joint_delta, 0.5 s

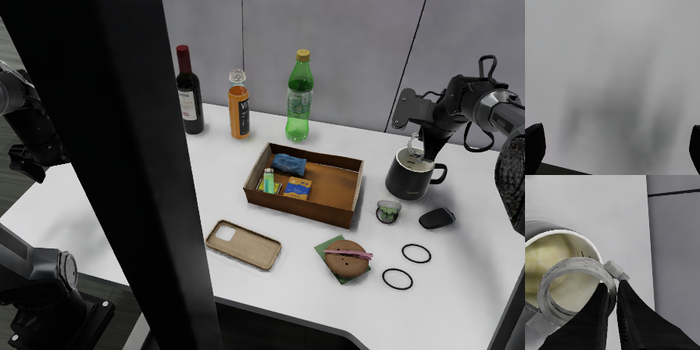R joints 8 114 -88 -3 34 -76, 513 -238 151, 57 8 -82, 82 -13 56, 5. L joints 28 74 -44 -2 53 17, 211 422 131, 15 8 -99, 23 -97 -4, 99. Camera -183 -91 653, 68 20 -70, 29 -96 0

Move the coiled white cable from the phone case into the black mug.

R499536536489424515495 L500500500500500500501
